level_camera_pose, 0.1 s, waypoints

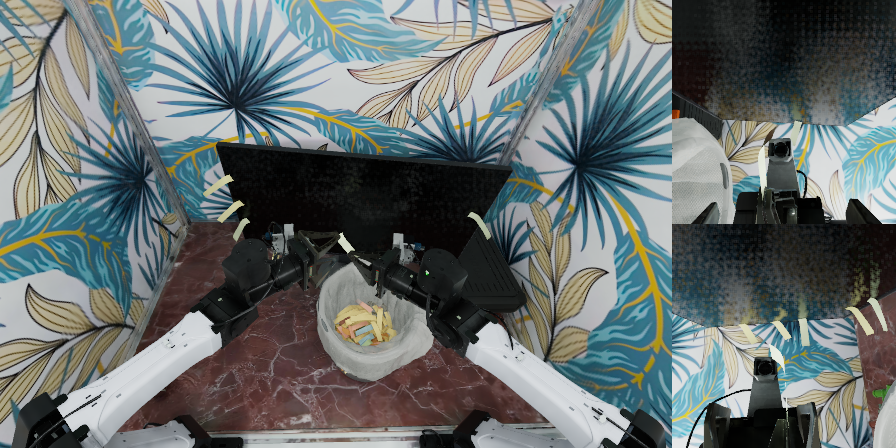R 58 494 381, -79 8 61, 5 100 -7, 1. L 7 477 385, 82 4 58, 5 -100 1, 73. Camera 847, 2 72 69, 100 -3 0
R515623345421508561505600493001 L502619346582504558505400501073

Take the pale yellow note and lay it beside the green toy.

R512618342417502555501600498000 L504618349581502559504400499074
